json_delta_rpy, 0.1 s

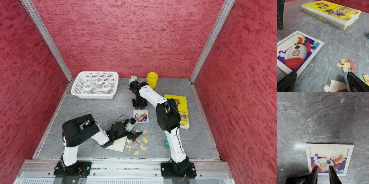R 378 -76 60, 2 3 -100, 9 -100 -3, 19. L 249 -63 19, 49 -77 -41, -83 -55 5, 93. Camera -118 -66 866, 63 0 -78, 1 -100 1

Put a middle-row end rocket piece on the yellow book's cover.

{"right": {"position": {"x": -0.3, "y": 2.1, "z": -2.0}, "rotation": {"roll": 0.0, "pitch": 0.0, "yaw": -0.3}, "grip": 0.19}, "left": {"position": {"x": -0.4, "y": 0.0, "z": 0.0}, "rotation": {"roll": -0.3, "pitch": 0.0, "yaw": 0.0}, "grip": 1.00}}
